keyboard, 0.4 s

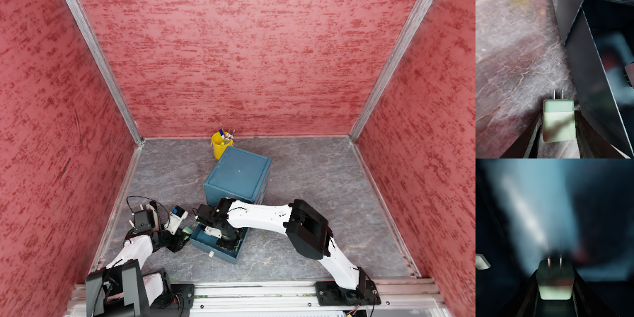R -23 855 308, 8 100 -1, 37 -2 93, 41. L -207 859 344, 49 75 45, 81 -21 -55, 43. Camera 880, 0 76 65, 100 0 0

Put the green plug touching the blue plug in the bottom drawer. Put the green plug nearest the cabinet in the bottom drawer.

R> w1 z13 L> x43
